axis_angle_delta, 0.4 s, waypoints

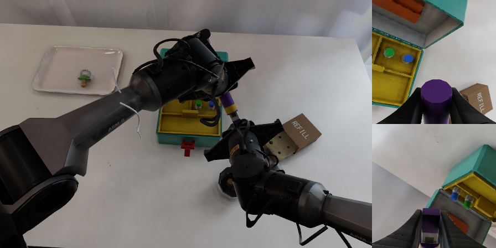R 309 -99 159, 79 -6 -61, -27 87 -43, 17. L 386 -52 204, 45 -28 -85, 26 -87 42, 26. Camera 6 10 693, 50 2 -87, 5 -100 1

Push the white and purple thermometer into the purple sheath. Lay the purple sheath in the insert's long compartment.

right position: 0.9 0.5 0.7; rotation: -0.14 -0.95 -0.27 0.2; gripper: 0.0
left position: -0.1 0.0 -0.1; rotation: 0.09 0.37 -0.92 0.4; gripper: 0.0
